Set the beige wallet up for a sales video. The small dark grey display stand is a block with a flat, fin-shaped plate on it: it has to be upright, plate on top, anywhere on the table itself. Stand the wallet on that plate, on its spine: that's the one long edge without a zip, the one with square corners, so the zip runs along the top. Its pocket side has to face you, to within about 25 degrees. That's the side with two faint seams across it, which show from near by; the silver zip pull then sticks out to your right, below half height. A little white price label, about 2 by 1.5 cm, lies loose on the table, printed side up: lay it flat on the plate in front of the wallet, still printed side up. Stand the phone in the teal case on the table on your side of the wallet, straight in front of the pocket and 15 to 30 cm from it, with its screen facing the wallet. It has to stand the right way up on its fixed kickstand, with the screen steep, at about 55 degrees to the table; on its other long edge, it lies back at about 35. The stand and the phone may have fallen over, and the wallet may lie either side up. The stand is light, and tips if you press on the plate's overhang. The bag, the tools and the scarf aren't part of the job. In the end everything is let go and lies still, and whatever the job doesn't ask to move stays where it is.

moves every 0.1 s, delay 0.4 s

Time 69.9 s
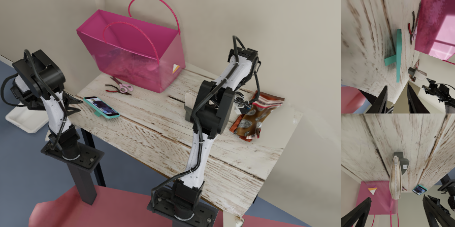C548 R542723467461589525444498417084 L414744476573554542537417543030

R501497500 L503498500
R500497500 L503498500
R500497500 L503498500
R500497500 L503498500
R500497500 L503498500
R500497500 L502499500
R500497500 L502499500
R500497500 L502499500
R500497500 L502499500
R500497500 L502500505502499500500
R501497500 L501500509504497502500
R500497500 L507504512503497501500
R500498500 L513506512501497499500
L520509511498498495500
R500498499 L524510510497498494500
R500498499 L527511508496498493500
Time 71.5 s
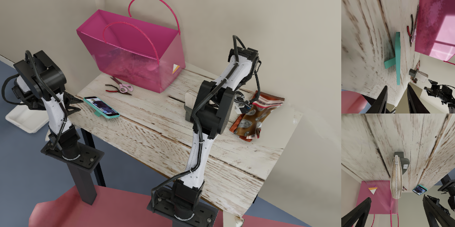C548 R543723467461589525444499417084 L414745478571555545540417539030

L529511506494498493500
L526514500490498493500
L522517496487498494500
L514514494488498495500
L509512494490498497500
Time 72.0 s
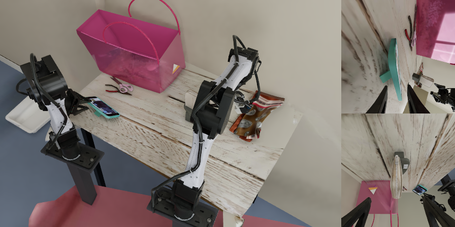C548 R543722467461589525444499417084 L421750484570554546543416533030

L504508496493498499500
L502506497495499500500
L500504499497499500500
L499502500
L499503500498499500491
